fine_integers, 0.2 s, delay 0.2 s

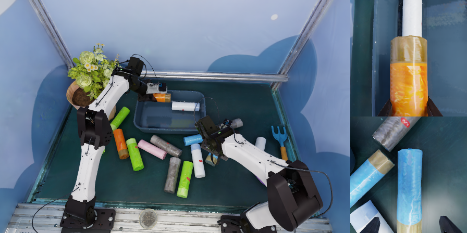R 284 -196 93, 38 -20 -90, -47 -88 0, 72. L 534 94 116, 25 -50 -83, -96 0 -29, 36. Camera -96 -42 870, 56 4 -82, 5 -100 -1
28420,-19614,9340,28796,-7148,6454,7170,53442,9417,11578,19351,-21035,8445,3637

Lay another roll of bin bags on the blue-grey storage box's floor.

29323,-19921,7049,28838,-7162,6457,7151,54294,9551,9605,19389,-21072,8497,2603
